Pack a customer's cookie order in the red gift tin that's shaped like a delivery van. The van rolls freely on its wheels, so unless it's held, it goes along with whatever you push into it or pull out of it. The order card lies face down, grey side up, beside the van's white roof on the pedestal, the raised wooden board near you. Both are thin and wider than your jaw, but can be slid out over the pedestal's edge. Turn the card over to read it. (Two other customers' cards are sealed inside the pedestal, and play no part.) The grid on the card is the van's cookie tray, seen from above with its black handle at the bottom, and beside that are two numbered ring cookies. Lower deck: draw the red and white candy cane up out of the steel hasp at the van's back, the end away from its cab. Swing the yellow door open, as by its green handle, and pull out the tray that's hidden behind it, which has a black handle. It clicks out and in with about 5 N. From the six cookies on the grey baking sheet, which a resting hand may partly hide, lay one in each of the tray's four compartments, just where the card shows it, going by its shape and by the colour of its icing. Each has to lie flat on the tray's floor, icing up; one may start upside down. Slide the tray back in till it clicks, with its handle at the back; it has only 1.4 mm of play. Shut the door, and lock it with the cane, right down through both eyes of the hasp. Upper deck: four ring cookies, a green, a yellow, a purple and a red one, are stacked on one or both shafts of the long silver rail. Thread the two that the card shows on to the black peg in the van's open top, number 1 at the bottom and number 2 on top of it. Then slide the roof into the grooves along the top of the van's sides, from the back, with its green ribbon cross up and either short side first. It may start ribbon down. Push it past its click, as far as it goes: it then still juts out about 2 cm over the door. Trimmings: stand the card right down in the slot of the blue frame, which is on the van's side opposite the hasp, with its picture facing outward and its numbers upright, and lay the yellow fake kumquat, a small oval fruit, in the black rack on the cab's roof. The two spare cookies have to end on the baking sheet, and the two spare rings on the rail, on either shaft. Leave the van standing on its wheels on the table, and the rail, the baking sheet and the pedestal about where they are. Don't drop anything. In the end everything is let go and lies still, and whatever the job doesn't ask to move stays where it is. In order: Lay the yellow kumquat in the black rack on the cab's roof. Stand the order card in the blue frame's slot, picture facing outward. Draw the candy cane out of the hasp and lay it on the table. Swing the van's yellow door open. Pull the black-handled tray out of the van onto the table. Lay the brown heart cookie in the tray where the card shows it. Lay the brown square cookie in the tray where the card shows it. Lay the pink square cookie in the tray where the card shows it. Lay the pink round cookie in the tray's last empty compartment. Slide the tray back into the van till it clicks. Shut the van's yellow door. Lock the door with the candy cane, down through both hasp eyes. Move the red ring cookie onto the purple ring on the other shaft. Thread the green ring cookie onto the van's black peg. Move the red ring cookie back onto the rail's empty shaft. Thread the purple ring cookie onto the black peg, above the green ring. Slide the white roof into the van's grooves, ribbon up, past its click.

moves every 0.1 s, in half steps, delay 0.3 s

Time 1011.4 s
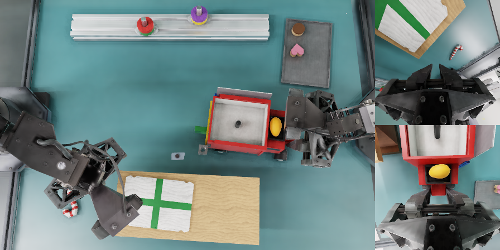C577 R547694288460591506514500599040 L442680267483598506424491436019

L440536467534532514506
L446536473533528512500
L462526481525520506500
L475526487517514504500
